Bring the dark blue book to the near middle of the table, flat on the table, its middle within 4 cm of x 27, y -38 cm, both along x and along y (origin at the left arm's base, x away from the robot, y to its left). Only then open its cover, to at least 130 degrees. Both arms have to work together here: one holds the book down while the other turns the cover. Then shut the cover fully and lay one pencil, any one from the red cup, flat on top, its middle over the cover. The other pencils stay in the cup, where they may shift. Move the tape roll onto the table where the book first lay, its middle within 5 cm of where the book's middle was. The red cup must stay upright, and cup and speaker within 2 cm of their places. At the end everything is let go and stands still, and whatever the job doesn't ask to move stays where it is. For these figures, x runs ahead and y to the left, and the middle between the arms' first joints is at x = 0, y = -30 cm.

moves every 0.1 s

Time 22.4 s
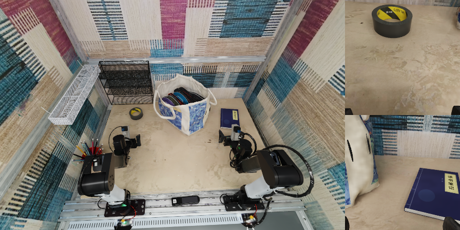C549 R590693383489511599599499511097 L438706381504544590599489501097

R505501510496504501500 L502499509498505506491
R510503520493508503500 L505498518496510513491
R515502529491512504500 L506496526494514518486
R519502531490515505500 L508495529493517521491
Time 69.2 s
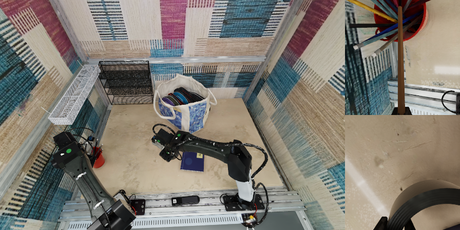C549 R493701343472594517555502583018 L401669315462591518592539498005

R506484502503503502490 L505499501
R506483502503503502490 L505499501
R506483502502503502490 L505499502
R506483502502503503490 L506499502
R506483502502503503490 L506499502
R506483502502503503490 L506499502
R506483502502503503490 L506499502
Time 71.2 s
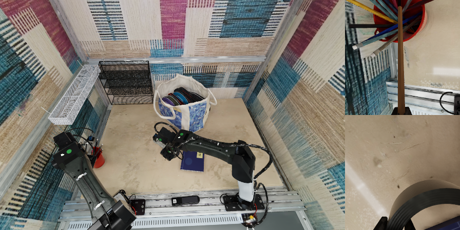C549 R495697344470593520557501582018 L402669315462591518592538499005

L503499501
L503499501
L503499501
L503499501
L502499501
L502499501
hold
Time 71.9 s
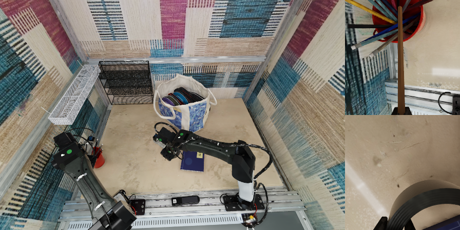C549 R495697343470593520557501582018 L403669316463591519593538499005

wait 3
R514499503500504501490 L503498499504499503496
R529500505500507501490 L506497497508497505496
R542501507500510500490 L507495495511496507496
R533502507501508500490 L503494498510496507496
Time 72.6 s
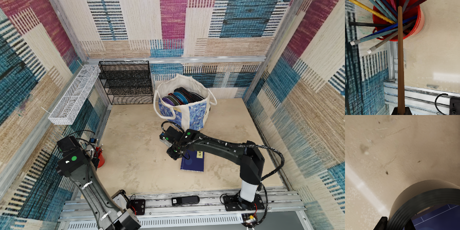C549 R505696345472594521563501578018 L406669313459588524591542504005

R530504508501508501490 L501495500511495507496
R532507507501508501490 L501496502512495506496
R539509506500510500490 L503495501513495507496
R531506507500509500490 L500494502511496506496
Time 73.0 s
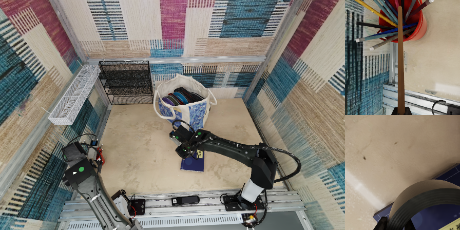C549 R517696346474594524570501571018 L409668312453582532588546512005

R530504508501508501490 L503496510510499503496
R532506507501508501490 L506498517510501499496
R540509507500509500490 L510502524510503496496
R531507506500508500490 L508500520509502496496
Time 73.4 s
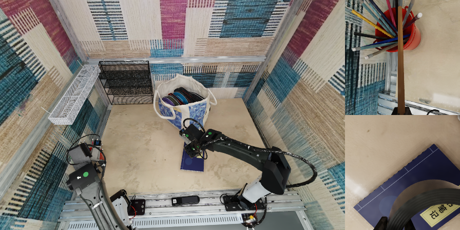C549 R529696349476593528577501564018 L413668315456580540589543512005

R530507507500508500490 L509500522510502495496
R532508506500508500490 L512500525511504494496
R540509506499509499490 L516502530512506492496
R532508505499507499490 L512500526510504494496
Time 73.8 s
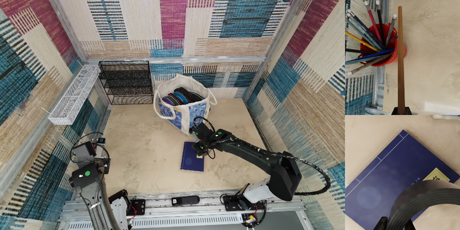C549 R540696351479593531584501555018 L418670321465580549593535510005

R531508505499506500490 L512499527511504493496
R534510503498506499490 L513500529511505493496
R540511503498507499490 L516502532512507491496
R530509503498504499490 L512500527510505493496
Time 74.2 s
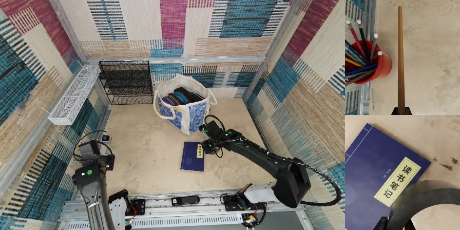C549 R553695354483592534590500544018 L424672327475578557596527506005

R529510503498503499490 L513499529511506493496
R531511505497503499490 L516500532511507492496
R537513507497505499490 L519502536512508490496
R538512512497506500490 L522502536512508490496
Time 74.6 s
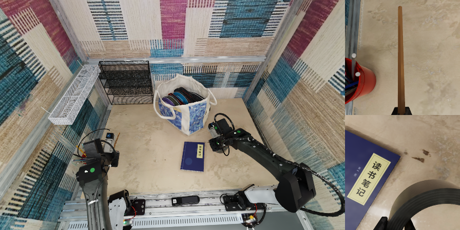C549 R565696357487592536594500535018 L430674334487576564599517500005

R535512514497505500490 L525501535513508490496
R530512515497504500490 L525500533513508491496
R527513520497503501490 L527500530512508492496
R525514526497503501490 L529500528511507493496
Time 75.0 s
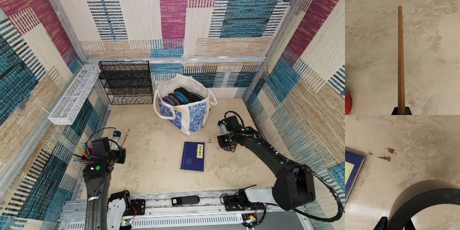C549 R578697362492593536597499524018 L439677341501572570599508490005

R521512529498503501490 L529500526510507494496
R518507536500502502490 L530501522509506494496
R517505540501502502490 L530502520508505495496
R516506542501502502490 L530502518508504496496
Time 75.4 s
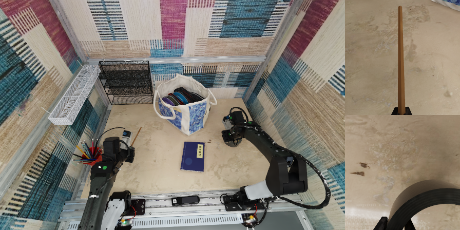C549 R586699372495593535599499516018 L451680345515568572598501479005

R514509543501503502490 L531503515507503498496
R512510544500502502490 L531504513506502499496
R511510546500503502490 L533505512505502500496
R506509534 L518502513505498500496
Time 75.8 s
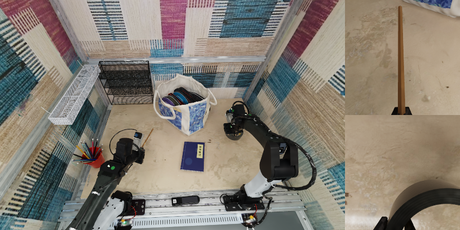C549 R592700385497593536600499509018 L465684345524568570595499468005

R504510534500501502490 L518502512505497500496
R505511536499501502490 L521503510505498501496
R508513545499503502490 L532506508505501501496
R507515534498503502490 L524503509505499501496
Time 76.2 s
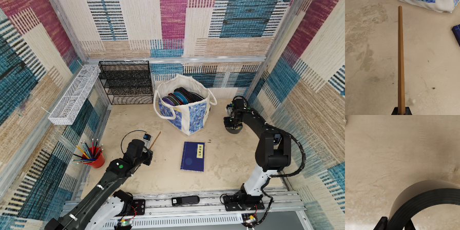C549 R595699397498592539600499506018 L475689345527569567593499463005

R506516532497503502490 L523503510505498500496
R506516534497504502490 L526502510505498500496
R508516542497504502490 L533505508505501500496
R507518532496504502490 L526503509505500500496
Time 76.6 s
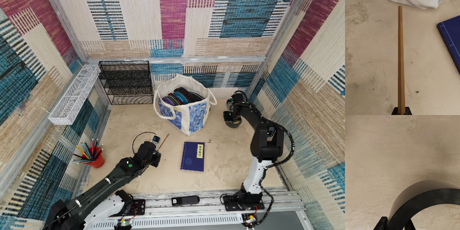C549 R597700409499592540600500502018 L485692344530570564591500458005

R508521529495504501490 L526503510505499499496
R508522529495504501490 L530504509505499499496
R509523536495505501490 L538507507505502499496
R507523525495504501490 L528501509506500498496
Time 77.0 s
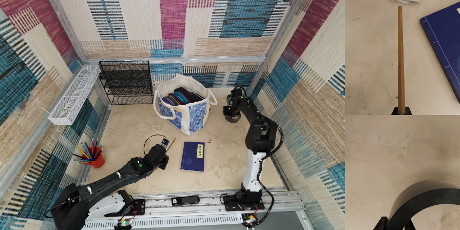C549 R600701421500591541600501498018 L495698342532572561588501453005

R506527516495503501490 L528498511507499497496
R503531510494502501490 L533499510507500496496
R503532515495501501490 L541504507506502497496
R502530513496501500490 L532499510506501497496
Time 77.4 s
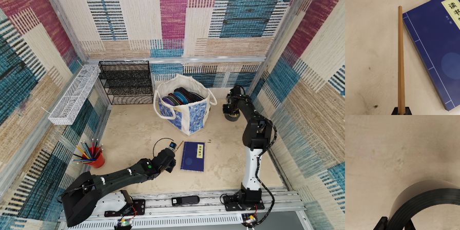C549 R601704426501592540600501495018 L504704340535573558585501448005

R502532509495501500490 L533495511507500495496
R501533508495500500490 L537495511508500494496
R501534513497500501490 L544502507507502495496
R500532509497500501490 L534500508507501496496
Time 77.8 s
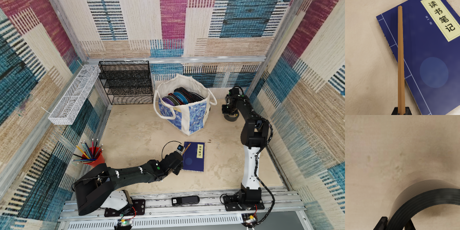C549 R601708429501592538600501495018 L514708339538573557583501444005

R500531505497500501490 L533500510507500496496
R500528505 L537500510507500495496
R500528505 L539503509507501495496
R500528503498500501524 L532508509506500496496
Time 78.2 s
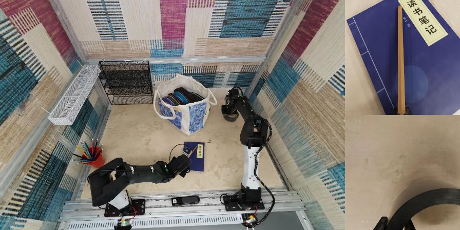C549 R601710430501592539600501495020 L523713338541572556580501440005

R500529501497500501524 L525510512506498495496
R499514497496500501520 L517511511505497497497
R499500492495500501500 L510512509504498498496
R499488485496500501500 L504508507503498499525
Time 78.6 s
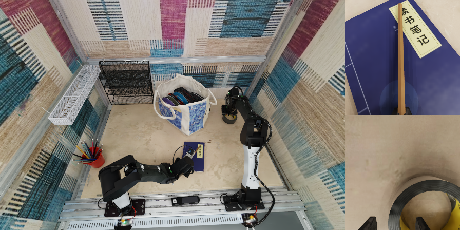C549 R601709430502592539600501495041 L528715339543569558581500441008

R498477481 L501507505502498500526
R498471469501500501509 L498492503502498501518
R497469459504500500509 L497477501
R497472451507500500513 L495463498501499502500
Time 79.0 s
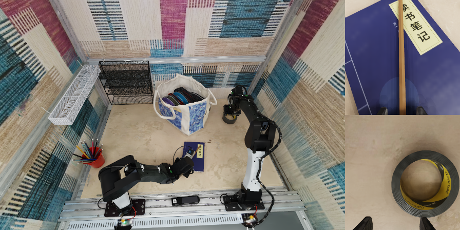C549 R601698418502592540600500495051 L528715338542570558581500441029

R497471457512500500509 L495451497500499502500
R497483477510499500505 L492450493497498504516
R498495496507499501500 L488460489493498507516
R499507509503499501500 L484473486491499510509
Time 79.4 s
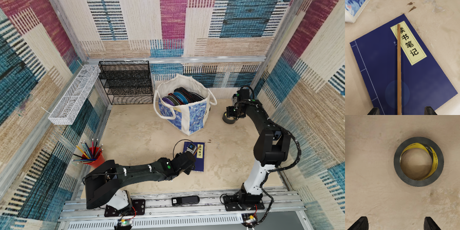C549 R601687409502586550600500495058 L527698336542571556581498441045

R498517506 L484488490493499510500
R498519503 L485492491494499509514
R498519502497499501500 L487491492495499508514
R498519502497499501500 L492484493496499505508
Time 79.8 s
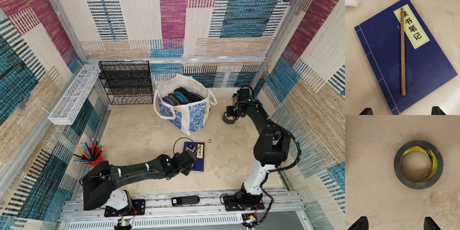C549 R601687410502586551600500495058 L523696333535579550581501441058

R498520502497499501500 L495480495497499503500
R498520502497499501500 L495482496498499502500
R498520501497499501500 L495485497498499502500
R498520501497499501500 L495486497498500502500
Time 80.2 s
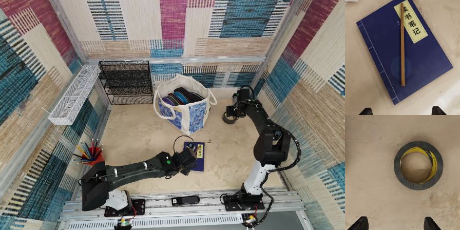C549 R601687410502586551600500495058 L522693331532582546581501442059

R498520501496499501500 L497485498498500502500
R498519501497499501500 L498484499
R498518501497499501500 L499486501
R498518501497499501500 L499490502
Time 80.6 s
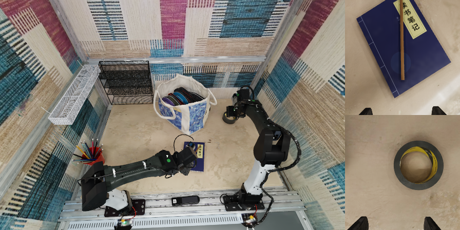C549 R601687410502586551600500495058 L521691330531585544581501441059

R498518501497499501500 L500491502
R498518501497499501500 L501490503
R498518501497499501500 L502490504502499498500
R498517501497499501500 L502489504503499498500
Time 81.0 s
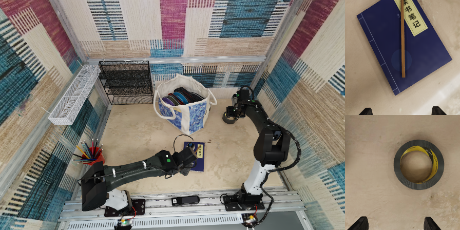C549 R601688410502586551600500495058 L521692329530585543581501441059

R498515501497499501500 L503489504503499498500
R499512501 L503489504503499498500
R499507500 L503489505503500498500
R499502500 L503489505503500498500
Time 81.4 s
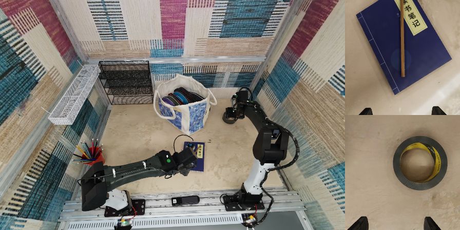C549 R601691410502587549600500495058 L521692329530585543581501441059

L503489505503500498500
L503489506503499498500
L503489506503499498500
L503489506503499498500
L502489506503499498500
L502489506503499498500
L502491505503500498500
L501492504503500499500
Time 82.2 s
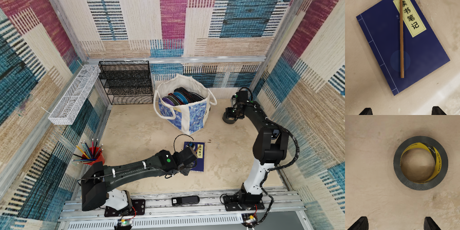C549 R601692410502587549600501495058 L521691329530585543581501441059

L501492504
L501493505
L501493505
L501493505
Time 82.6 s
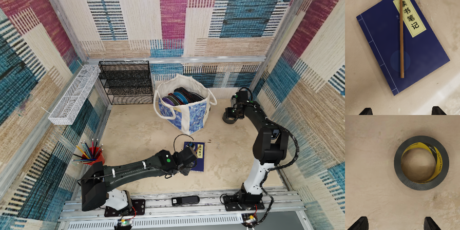C549 R601692410502587549600501495058 L521691329530585543581501441059

L501493505
L501493505
L501493504
L501493504
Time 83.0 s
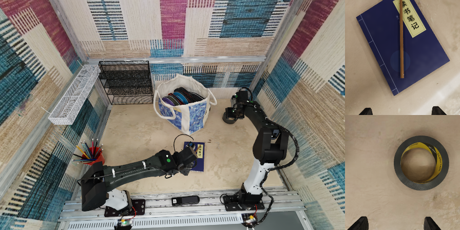C549 R601692410502587549600501495058 L521691329531585543581501441059

L501493504
L501493505
L500493505
L500494504
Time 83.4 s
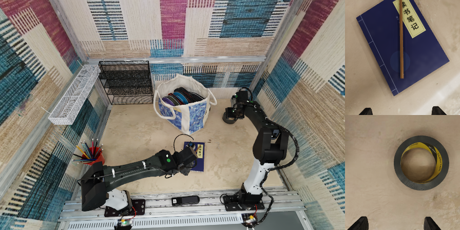C549 R601692410502587549600501495058 L521690329531585543581500441059

L500494504
L501494504
L500495504
L500495504
L500495504
L500495504
L500495504
done
